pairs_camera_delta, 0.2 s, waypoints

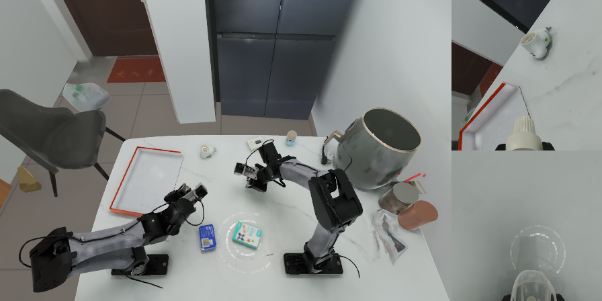R 93 137 1027, -52 38 77, 20 -82 54, 27. L -149 142 924, 12 -54 84, 61 71 37, 24. Camera 980, -3 -57 -82

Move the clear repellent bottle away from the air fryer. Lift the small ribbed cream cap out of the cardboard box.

R: position x=-7 y=+4 z=-5 rotation rx=-1.6 ry=-1.5 rz=-0.8 grip=-27 | L: position x=+0 y=+0 z=+0 grip=-24
